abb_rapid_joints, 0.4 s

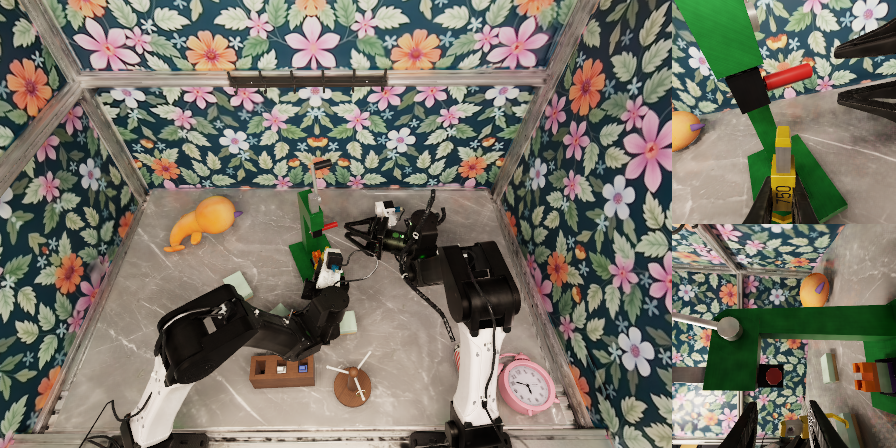R joints 8 121 60 58 -64 85, 450 -92 161, 32 95 -2, 3 -4 -100, 35. L joints -58 125 60 51 -60 2, 384 -27 119, 99 5 -11, 3 -97 -25, 13. Camera -125 -60 885, 64 0 -77, -1 -100 -1
T_ROB_R: MoveAbsJ [8.0,121.2,59.6,58.5,-63.6,84.7], vmax, fine, tool0;
T_ROB_R: g_MoveTo 34.6;
T_ROB_L: MoveAbsJ [-57.7,124.8,60.4,50.7,-59.7,2.1], vmax, fine, tool0;
T_ROB_L: g_MoveTo 13.3;

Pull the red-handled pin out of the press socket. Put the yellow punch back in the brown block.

T_ROB_R: MoveAbsJ [9.5,111.7,52.5,52.5,-67.8,51.6], vmax, fine, tool0;
T_ROB_R: g_MoveTo 34.7;
T_ROB_L: MoveAbsJ [-51.1,99.0,49.1,20.0,-21.6,14.3], vmax, fine, tool0;
T_ROB_L: g_MoveTo 0.0;
